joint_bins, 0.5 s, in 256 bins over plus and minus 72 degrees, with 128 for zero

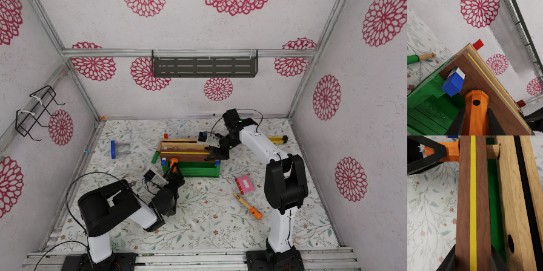R joints 18 113 96 -57 -37 -64, 377 -76 157, 3 64 -77, 100 -5 0, 34. L joints -54 110 28 81 -53 -53, 332 76 140, 100 -2 0, -1 -62 78, 26. Camera -117 -51 881, 64 0 -77, -1 -100 -1

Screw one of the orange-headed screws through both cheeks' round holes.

128 128 128 128 128 128 80 128 127 128 125 128 228 57
